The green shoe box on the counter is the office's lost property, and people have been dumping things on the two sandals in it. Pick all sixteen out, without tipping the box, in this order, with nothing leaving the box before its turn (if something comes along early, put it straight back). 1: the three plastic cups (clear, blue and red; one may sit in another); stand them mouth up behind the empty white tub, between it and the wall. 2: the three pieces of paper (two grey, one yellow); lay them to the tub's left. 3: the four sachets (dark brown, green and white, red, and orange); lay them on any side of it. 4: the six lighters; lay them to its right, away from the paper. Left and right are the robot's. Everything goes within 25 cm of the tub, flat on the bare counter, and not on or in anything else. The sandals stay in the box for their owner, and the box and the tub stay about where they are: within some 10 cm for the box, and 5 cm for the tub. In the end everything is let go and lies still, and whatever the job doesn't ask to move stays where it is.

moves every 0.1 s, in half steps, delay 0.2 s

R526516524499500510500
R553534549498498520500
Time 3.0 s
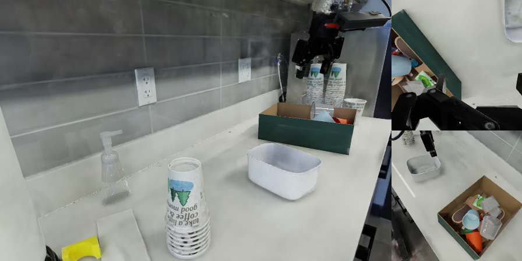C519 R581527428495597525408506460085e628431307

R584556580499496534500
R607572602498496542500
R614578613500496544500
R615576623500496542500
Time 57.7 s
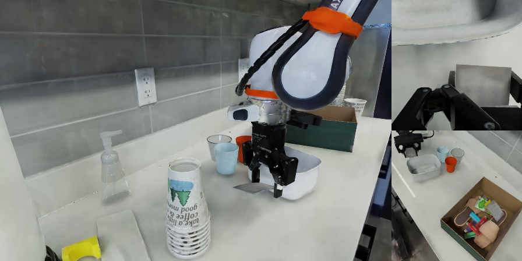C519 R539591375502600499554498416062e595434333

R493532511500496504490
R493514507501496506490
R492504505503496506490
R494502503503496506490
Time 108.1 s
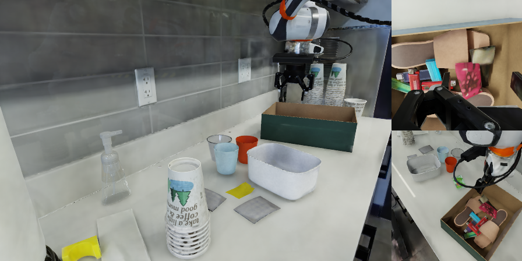C519 R596557493499600502416498554080e598457375

R519530568494482499500
R500522544496490498500
R489518527496494500500
R485514515
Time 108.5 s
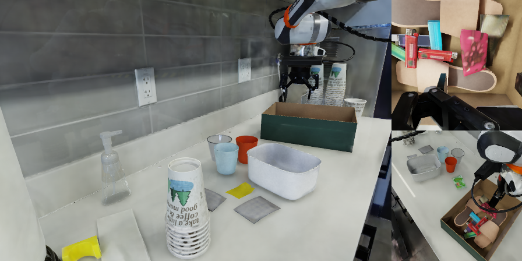C519 R603560503500600501410499545082e601467384

R489512509
R493514507
R495512511
R497506510
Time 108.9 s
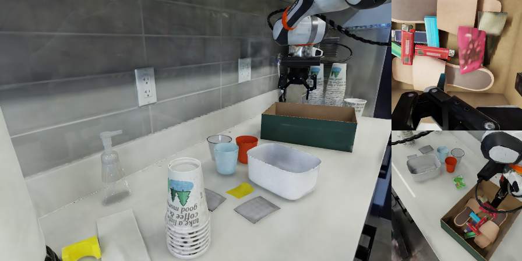C519 R602561504500600500410500543082e601470386

R497500508
R498496504
R498494500
R500496498
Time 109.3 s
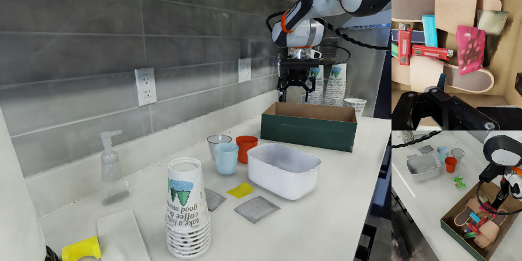C519 R602562505500600499410500543082e601472388

hold
R500500496
R500500496
R500500496
R500500496
R500500496
R500500496
R500500496
R495534488500500498490
R490570483498498496490
R488602483498498496488
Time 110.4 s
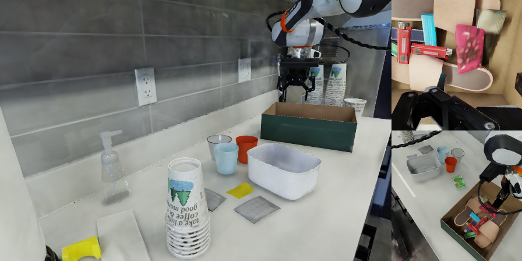C519 R601564505499600499410500543076e601473388

R491620489499498494500
R496610498503498494500
R500590504506498495500
R503566506506500497500
